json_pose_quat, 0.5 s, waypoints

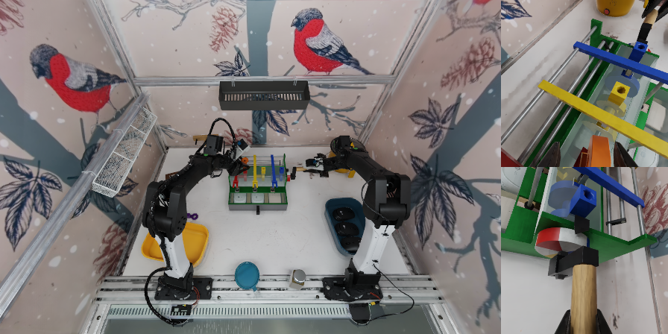R 452 -195 139, 30 73 -62, 88 4 48, 19. L 449 87 178, 39 -73 -57, -88 -47 0, 44. Camera -150 55 848, 66 1 -75, 0 -100 -1
{"right": {"position": [0.452, -0.195, 0.139], "rotation": [0.114, -0.549, -0.713, -0.421], "gripper": 0.019}, "left": {"position": [0.449, 0.087, 0.178], "rotation": [0.240, 0.760, -0.454, 0.399], "gripper": 0.044}}

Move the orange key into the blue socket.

{"right": {"position": [0.447, -0.182, 0.139], "rotation": [0.123, -0.543, -0.717, -0.420], "gripper": 0.010}}
